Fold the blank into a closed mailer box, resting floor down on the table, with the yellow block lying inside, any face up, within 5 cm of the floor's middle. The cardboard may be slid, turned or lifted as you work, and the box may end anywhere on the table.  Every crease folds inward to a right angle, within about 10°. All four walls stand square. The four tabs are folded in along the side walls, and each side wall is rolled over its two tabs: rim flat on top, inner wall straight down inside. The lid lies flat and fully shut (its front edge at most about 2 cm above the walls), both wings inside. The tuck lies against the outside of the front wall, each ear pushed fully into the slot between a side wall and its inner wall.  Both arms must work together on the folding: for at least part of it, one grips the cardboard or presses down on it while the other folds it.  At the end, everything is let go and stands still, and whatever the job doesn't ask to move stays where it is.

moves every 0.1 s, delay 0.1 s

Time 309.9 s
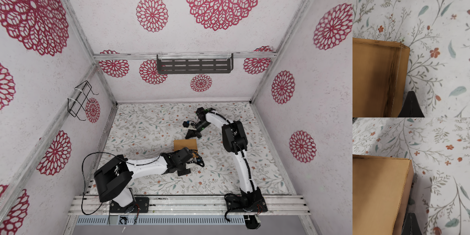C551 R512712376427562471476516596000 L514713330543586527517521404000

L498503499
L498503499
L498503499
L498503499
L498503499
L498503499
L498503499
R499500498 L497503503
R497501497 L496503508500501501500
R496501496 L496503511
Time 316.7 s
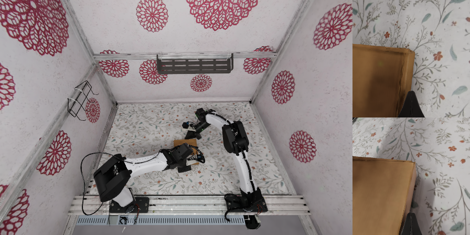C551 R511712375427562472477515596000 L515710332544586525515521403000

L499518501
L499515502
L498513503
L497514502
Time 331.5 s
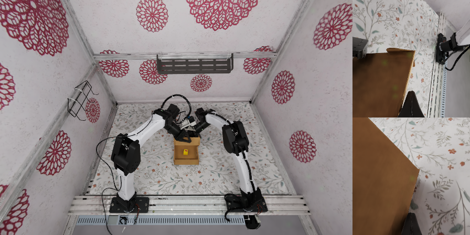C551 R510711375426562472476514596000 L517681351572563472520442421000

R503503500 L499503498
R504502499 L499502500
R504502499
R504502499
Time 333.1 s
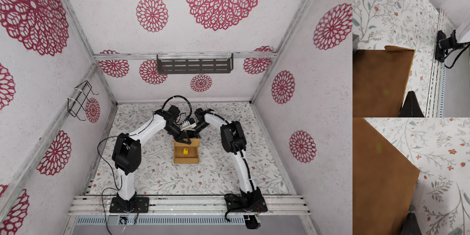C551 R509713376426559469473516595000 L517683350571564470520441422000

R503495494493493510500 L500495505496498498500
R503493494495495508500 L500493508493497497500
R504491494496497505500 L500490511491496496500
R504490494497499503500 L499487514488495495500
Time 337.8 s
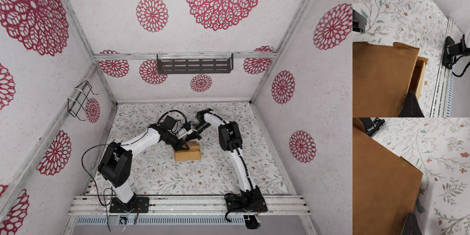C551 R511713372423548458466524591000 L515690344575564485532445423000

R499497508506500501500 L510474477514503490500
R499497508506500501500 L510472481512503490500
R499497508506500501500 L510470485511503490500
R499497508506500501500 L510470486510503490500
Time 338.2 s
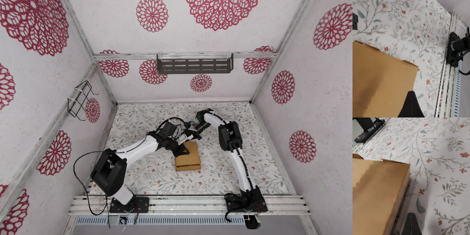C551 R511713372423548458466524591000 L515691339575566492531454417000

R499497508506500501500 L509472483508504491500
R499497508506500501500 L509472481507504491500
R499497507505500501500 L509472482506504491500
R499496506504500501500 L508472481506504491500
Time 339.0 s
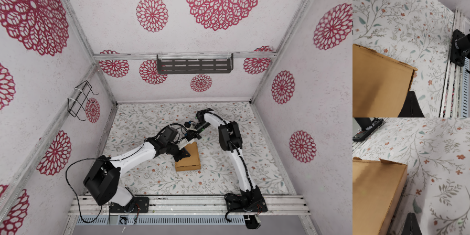C551 R510713374423549460465521591000 L516691335575567500532464412000

L507474488501505491500
L508472488501505490500
L508471488501505490500
L508471488501505490500
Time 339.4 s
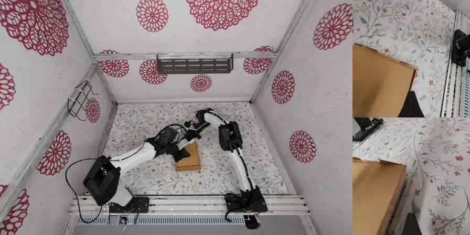C551 R510713374422549460465520592000 L515691335575567500532464412000

L508472488501505490500
L508471488501505490500
R501502499 L508471488501505490500
R501503499 L508472488501505490500
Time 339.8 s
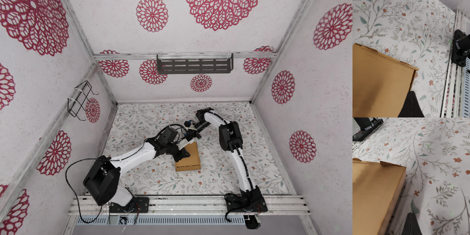C551 R510712375422549461465518592000 L515691335575567500532464412000

R501503499 L508472488501505490500
R501502500 L508472488501505490500
L500500500500500500500
hold
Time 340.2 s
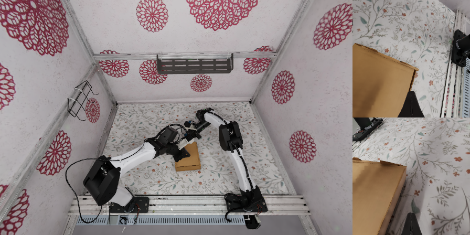C551 R510712374422549461465519592000 L515691335575567501533464412000

hold
L502497495499502498500
L503495494498503497500
L503495494498503497500
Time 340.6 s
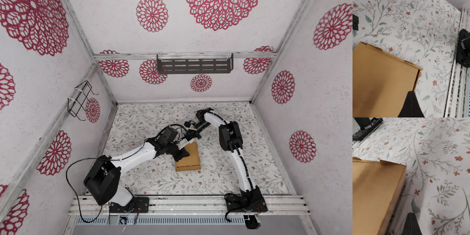C551 R510712374423550461465519592000 L515692337573568503535466413000

L503494494498503497500
L504497493499503499500
L506503491502505504500
L507511490505507512500
L507519487509511521500
L505520487514514527500
L499519488518517531500
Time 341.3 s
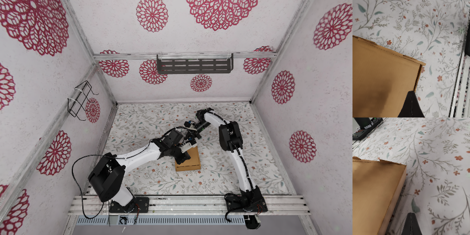C551 R510712374423550461465519592000 L516698334562578503534476409000

L493518488519518533500
L488515490518518533500
L486509492516517529500
L487503495511513521500
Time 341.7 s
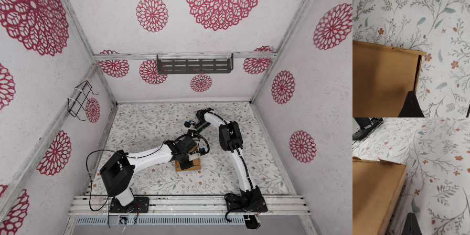C551 R510712374423550461465519592000 L516705330536593510520503402000

L490498497506508513500
L494495499502504506500
L498494498500503502500
L501494497
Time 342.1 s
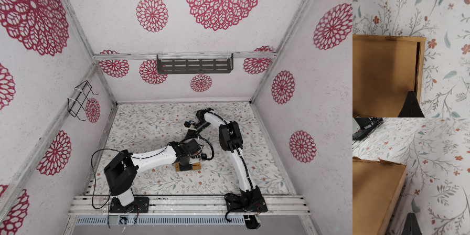C551 R510712374423550461465519592000 L513707330523596516511513402000

L503494496
L503494496
L503494496
L504494496
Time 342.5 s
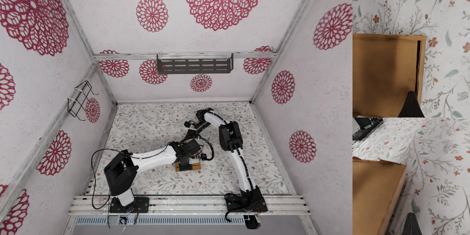C551 R510712374423550461465519592000 L512707330522596516510514402000

L504494495
L504494495
L503494496
L503494496
L504494496
L504494495
L504494495
R499501500502501498500 L504494495
R499502499504503496500 L503494496
R498501499507505494500 L503494496
R495497502512507493500 L504494496
R493495505514509494500 L504494495
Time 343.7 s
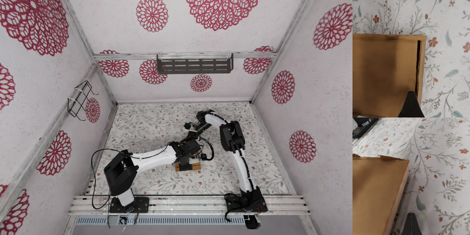C551 R512714372424554463469521593000 L512707330522596516510514402000

R493496507515511494500 L504494495
R494498510514512496500 L503494496
R495500512513512497500 L503494496
R495499514511509499500 L504494495
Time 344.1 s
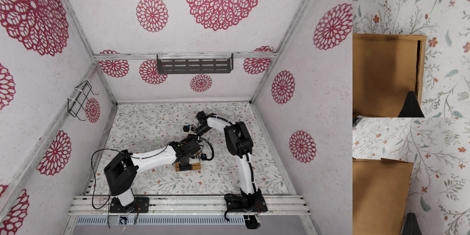C551 R511713369425562475479513597000 L512707330522596516510514402000

R495499514509506500500 L504494495
R495499512506503500500 L504494495
R495499509505502500500 L503494496
R496498507504501500500 L503494496
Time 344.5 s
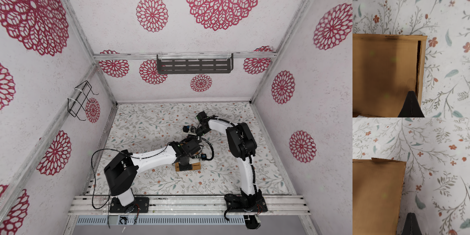C551 R511713370425564483485509598000 L512707330522596516510514402000

R496498505503501501500 L504494496
R497497504503500501500 L504494495
R497497504503500501500 L504494495
R497497504503500501500 L503494496
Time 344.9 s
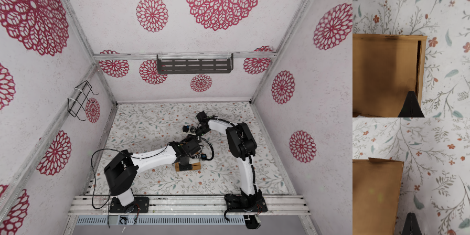C551 R511713371425565484486509599000 L512707330522596516510514402000

R497497504503500501500 L503494496
R497497504503500501500 L504494496
R497497504503500501500 L504494495
R497497504503500501500 L504494495
R497497503 L504494495
R498497502 L504494496
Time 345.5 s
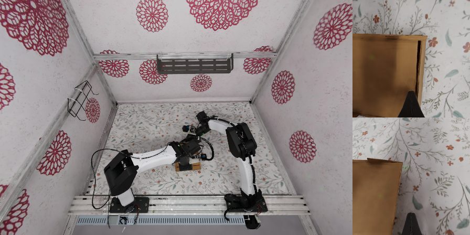C551 R510713371425564485486507599000 L512707330522596516510514402000

R498498501 L503494496
L503494496
L503494497
L503494497
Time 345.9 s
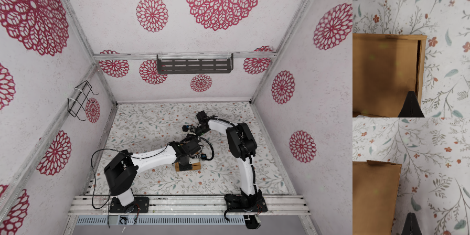C551 R510712372425564485486506599000 L512707330522596516510514402000

L504494497
L504494497
L504494497
L504495497
L504495497
L503495497
L503496497
L503496497
L503496497
L503496497
L503496497
L503496497
L503496497
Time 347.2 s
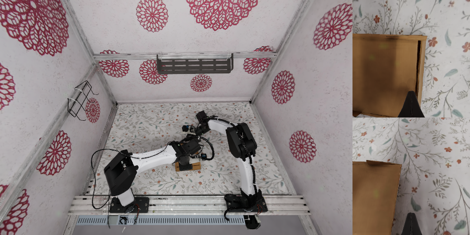C551 R510712372425564485486506599000 L512706330522596516510514401000

L503497497
L502498497
L501499498
L501499498
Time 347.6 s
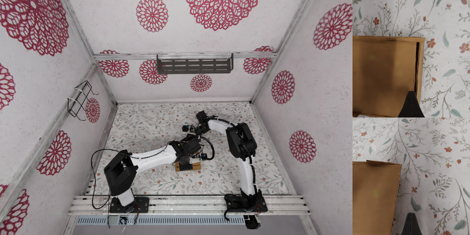C551 R510712372425564485486506599000 L513706330523596515510513401000

hold
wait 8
L500503500501500500518
L501506499501500500518
L501509499501500500512
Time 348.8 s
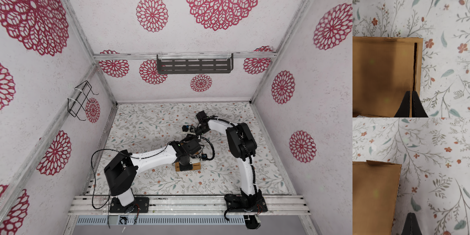C551 R510712372425564485486506599000 L513706329523596514509512401011

L501513499
L499513500
L497515500
L497515500
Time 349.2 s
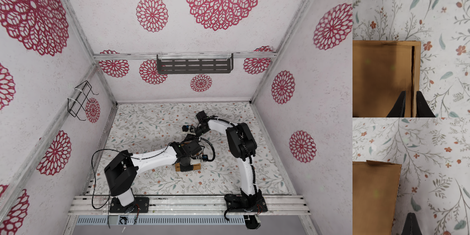C551 R510712372425564485486506599000 L514706329524596515508513401017

L496517500
L496518500
L497517500
L497516501
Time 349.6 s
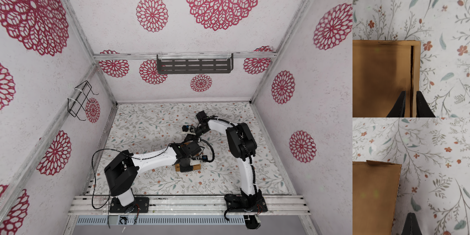C551 R510712372425564485486506599000 L514708329525596515508513401017

L497515501
L496515500
L496514500
L495514500
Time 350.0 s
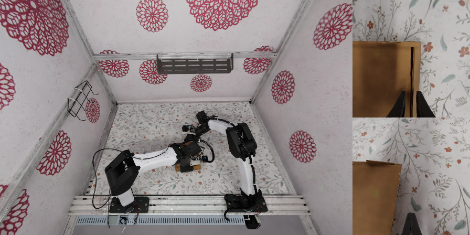C551 R510712372425564485486506599000 L515709329525596515508513401017

L496513500
L496513500
L495512500
L495512500
L495512500
L495512500
L495512500
L495512500
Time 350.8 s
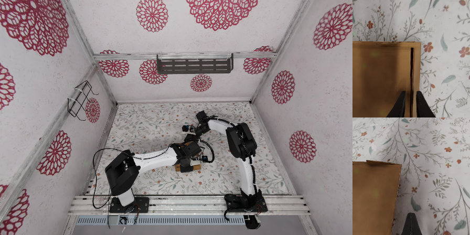C551 R510712372425564485486506599000 L515709329525596515508513401017

L496510500
L497506501
L499502501
hold
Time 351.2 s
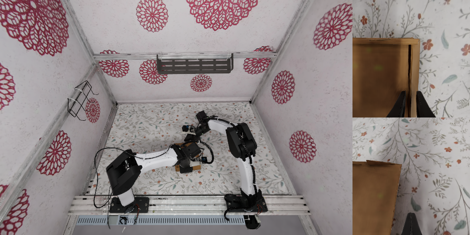C551 R510712372425564485486506599000 L514712328524596514508513401017

L499502501
L499502501
L499502501
L498502500
L498502500
L498502500
L498502500
L498502500
L498502500
L498502500
L498503501
L498504500
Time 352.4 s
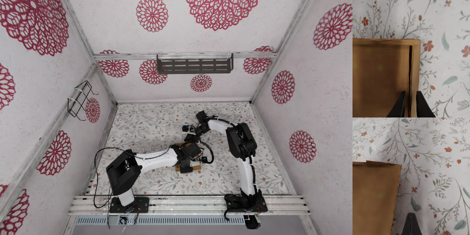C551 R510712372425564485486506599000 L514712329525596515509513401017

L497503500499500501493
L497503500499500502493
L496503499499500502490
L497503497498501502492
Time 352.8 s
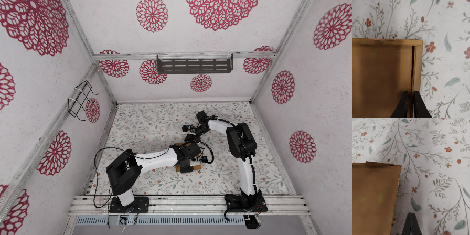C551 R510712372425564485486506599000 L515712329525595516509514401009

L496503498498500502495
L497503498
L497503498
L497503497
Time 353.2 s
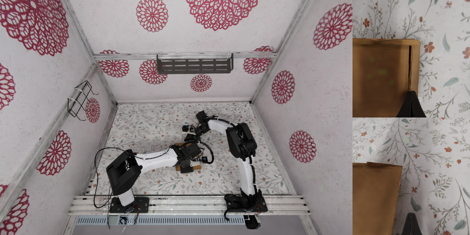C551 R510712372425564485486506599000 L515712329525596515509514401003

L497503498
L497503498
L497503498
L497503497
L497503497
L497503498
L497503498
L497503498
L497503498
L497503498
L497503498
L497503498
L497502498
L497502499
L498502499
L498502499
L498502499
L498502499
L498502499
L498502499
L498502499
L498502499
L498502499
R500494499 L499500499
R500488498 L499499499
R500482497
R500478496
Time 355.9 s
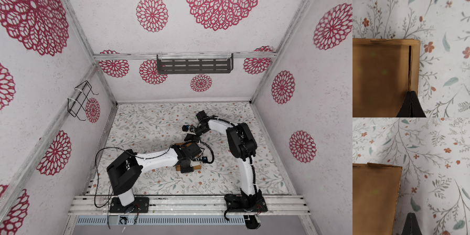C551 R510711372425564486486505599000 L515712329524596515509513401003

R501483487
R503489479
R504496471497500499500
R505500469497501498500
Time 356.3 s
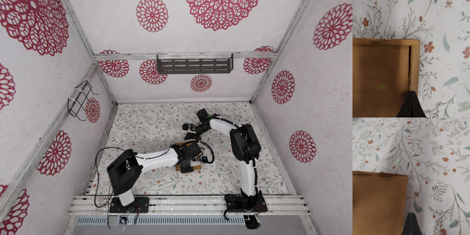C551 R510705369424564487485503599000 L515712329524596515509513401003

R504505474
R504508479
R503510483
R503511486
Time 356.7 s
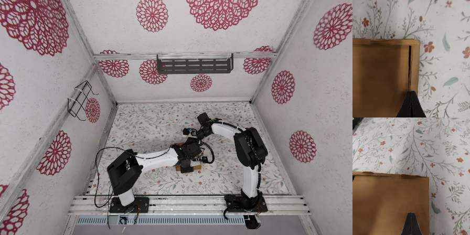C551 R510704360425564485485505599000 L515712329524596515509513401003

R502510488
R502510493
R502511496
R502512498
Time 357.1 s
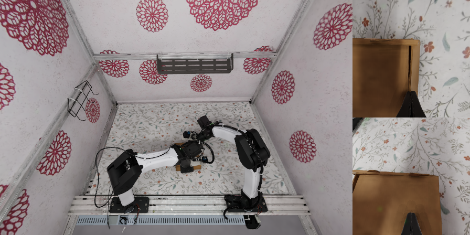C551 R511706357425564486485505599000 L515712329524596515509513401003

R502513498
R502515498
R502516497
R503515496
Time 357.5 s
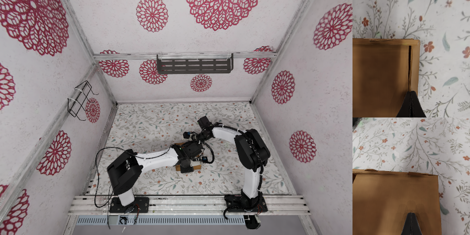C551 R510707357424564487486503599000 L515712329524596515509513401003

R503514496497500498500
R503513496497500498500
R503513496497500498500
R503513496497500498500
R503513496497500498500
R503513496497500498500
R503512496497500498500
R502512497497500498500
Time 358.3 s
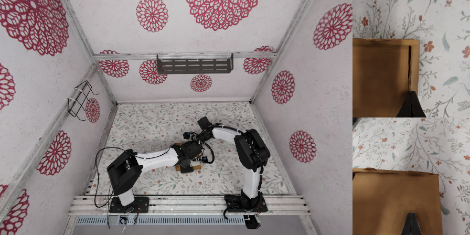C551 R511708357424564487486503599000 L514712329524596515509513401003

R502509498
R501507499
R501507499
R502507499
R501507499
R501507499
R501507499
R501507499
R501507499
R501507499
R502507499
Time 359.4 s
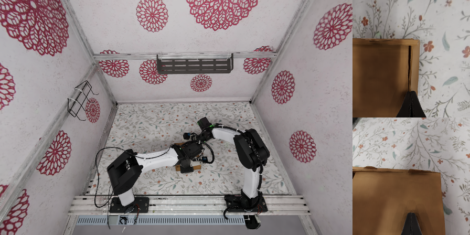C551 R511708356424564486486504599000 L514712329524596515509513401003

R502507499 L500500499
R503507499 L501500498
R503507499 L501500496
R503507499 L500500496
R503506499 L500500495
R503507499 L500500493
R503506499 L500500492
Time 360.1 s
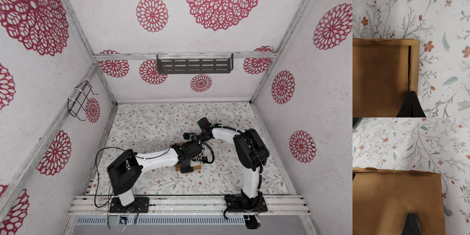C551 R510708356424563486485505599000 L514712329523596515509513401003

R503506499 L500500492
R503507500 L500500491
R504507500500501497500 L500500490
R504506500500501497500 L500500489
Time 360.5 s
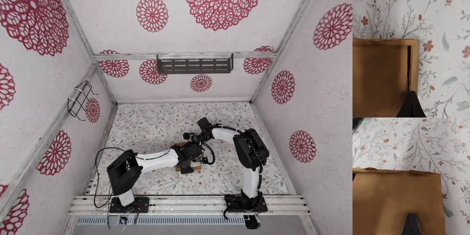C551 R510708356423562485485505599000 L514712328523596516509515401003

R504507500500501497500 L501500488
R504507500500501497500 L501500489
R504506501500501497500 L501500490
R504506501500501497500 L501500490498501498498
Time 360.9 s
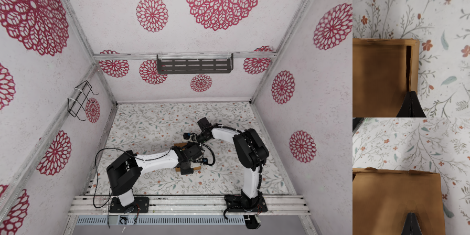C551 R510708356423562485485505599000 L514712328522596517509516402003

R504507501500501497500 L501500490497501498498
R504506501500502497500 L501500490497501498498
R505506501500502496500 L502500491497501498498
R505506501500502496500 L502500491497501498498
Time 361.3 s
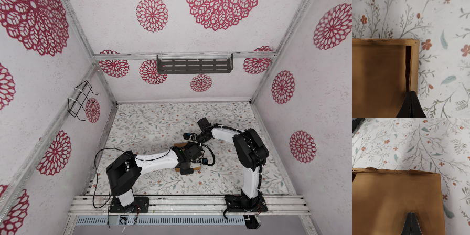C551 R510708356423562484485505599000 L514712327522596518509516402003

R505507501501501496500 L502500491497501498498
R505506501501501496500 L502500491497501498498
R504506501500501496500 L502500491497501498498
R505506501500502497500 L502500492497500498498
R505506501500502497500 L503500493497500498498
R505506501500502496500 L503500494
R505506501501502496500 L503500495
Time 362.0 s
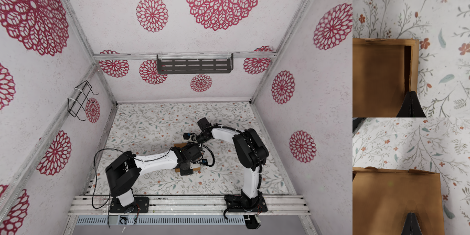C551 R510708356423561484484506599000 L514712326522596517509516402003

R505506501501502496500 L503500495
R505506501501502497500 L503500495
R505506501500501497500 L503500495
R505506501500502497500 L503500495
R505506501500502496500 L503500495
R505506501500502496500 L503501495
R505506501501502496500 L503500496
R505506501500502496500 L503500497
R505506501500502496500 L503500497
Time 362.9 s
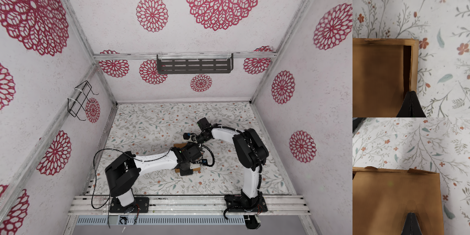C551 R510708356423562484484505599000 L514712326522596517509515402003

R505506501500502496500 L503501497
R505505501500502497500 L503500497
R505505501500502497500 L503500497
R505505501500502497500 L503500497
R505505501500501497500 L503501497
R505505501500501497500 L503501497
R504505500500501497500 L503501497
R504505500500501497500 L503501497
R504505500500501497500 L503500497
R504505500500501497500 L503500497
R504505500500501497500 L503501498
R504505500500501497500 L503500498
R504505500500501497500 L503500498
R502503500500501497500 L503500497
R500501500500501497500 L502500495
R500500501501501497500 L502501494
R501500502501502497500 L502501494
R501500502501501497500 L501501495
R501500502 L501501496
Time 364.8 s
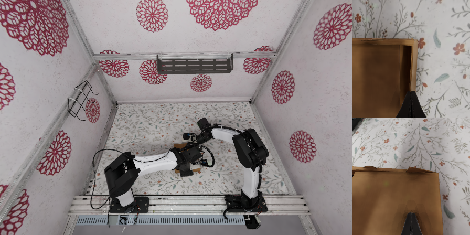C551 R510709356423562485485505599000 L514712325523596516510514401002

R501499502 L501501497
R501499502 L501501498
R501498501
R501498501
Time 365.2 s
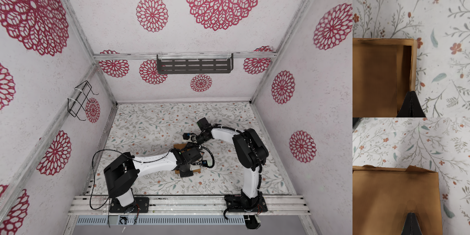C551 R510709356424563485485505599000 L514712324524596515510513401002

R501493501
R501488502
R501484502
R501479502
R499478510
R498477518 L501501502
